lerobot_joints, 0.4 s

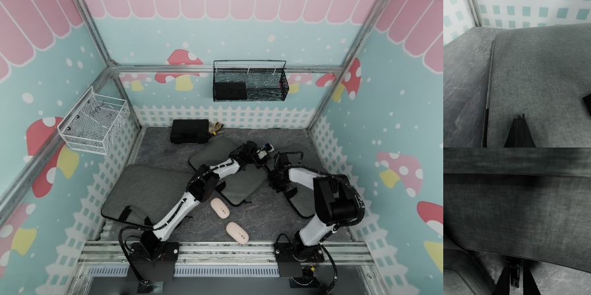R joints 9 96 49 -28 -3 77, 315 -246 15, 24 9 -97, -89 -38 -26, 10. L joints -44 162 132 6 25 13, 472 -246 42, 30 -88 -37, -95 -31 -5, 0. Camera -141 42 896, 63 -2 -78, 0 -100 2
{"right_j1.pos": 9.4, "right_j2.pos": 95.7, "right_j3.pos": 48.9, "right_j4.pos": -28.4, "right_j5.pos": -3.1, "right_j6.pos": 76.6, "right_grip.pos": 11, "left_j1.pos": -44.2, "left_j2.pos": 162.2, "left_j3.pos": 132.4, "left_j4.pos": 6.4, "left_j5.pos": 25.3, "left_j6.pos": 13.2, "left_grip.pos": 0}

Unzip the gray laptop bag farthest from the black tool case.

{"right_j1.pos": 9.3, "right_j2.pos": 96.2, "right_j3.pos": 48.7, "right_j4.pos": -24.8, "right_j5.pos": -4.6, "right_j6.pos": 76.8, "right_grip.pos": 4, "left_j1.pos": -44.3, "left_j2.pos": 163.2, "left_j3.pos": 131.5, "left_j4.pos": 3.7, "left_j5.pos": 24.9, "left_j6.pos": 13.0, "left_grip.pos": 0}
